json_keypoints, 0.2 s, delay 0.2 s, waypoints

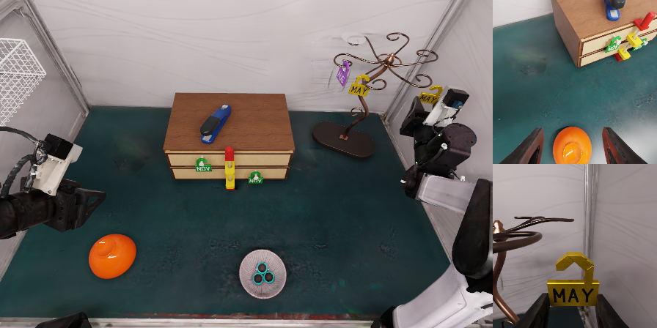R 501 -472 271, 95 -26 17, -27 -96 0, 43. L 249 294 237, 69 -28 -67, -38 -93 0, 56. Camera -20 -4 688, 61 -3 -79, 0 -100 3
{"right": {"points": [387.5, -440.6, 250.0, 509.8, -441.9, 270.9, 492.8, -502.9, 270.9]}, "left": {"points": [166.3, 328.1, 317.4, 234.2, 258.7, 237.2, 263.1, 329.3, 237.0]}}

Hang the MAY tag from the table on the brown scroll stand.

{"right": {"points": [381.1, -440.3, 252.7, 502.9, -443.2, 273.3, 487.5, -499.6, 273.3]}, "left": {"points": [166.7, 327.3, 318.1, 234.7, 258.3, 237.6, 263.3, 329.1, 237.3]}}
